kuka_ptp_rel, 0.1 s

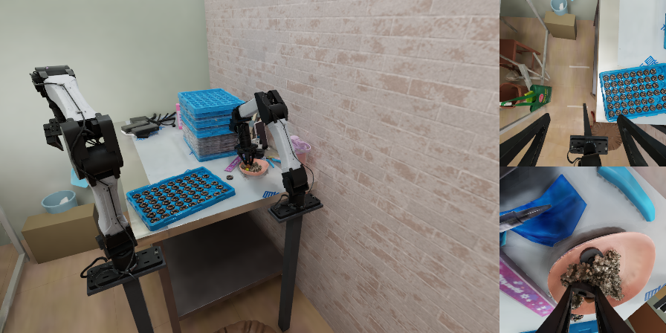R joints 3 124 95 -71 3 71, 371 -298 36, -16 -6 -98, -91 -37 17, 31. L joints 14 77 99 -84 6 10, 275 355 313, 47 0 -88, 2 -100 1, 95. Camera -662 256 652, 77 -42 -48, -48 -88 0

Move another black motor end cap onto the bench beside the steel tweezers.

R: PTP_REL {A1 -0.02, A2 -0.94, A3 0.83, A4 -1.89, A5 0.00, A6 0.01}
R: GRIP(23.9)
